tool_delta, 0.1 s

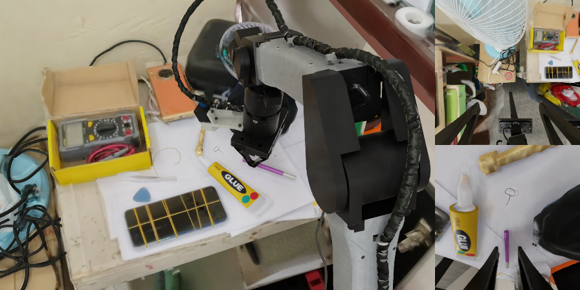R 77 654 484, 1 100 4, 41 -4 91, 31. L -333 399 228, -13 90 42, 95 -1 32, 93. Camera 688, 1 79 61, 100 -1 0

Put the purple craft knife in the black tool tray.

R499496506499501500499
